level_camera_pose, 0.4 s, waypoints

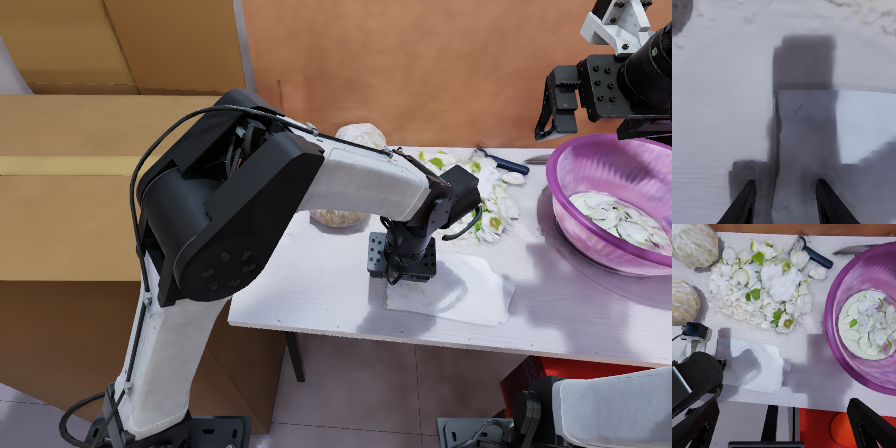R 286 252 353, 0 90 44, 100 0 0, 95. L 99 538 341, 0 98 20, 99 2 -10, 45. Camera 555, 0 76 65, 100 1 0
R571563338500590544600500500095 L525635335500598520599502490045

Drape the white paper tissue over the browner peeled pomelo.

L525636336501598521599501489044
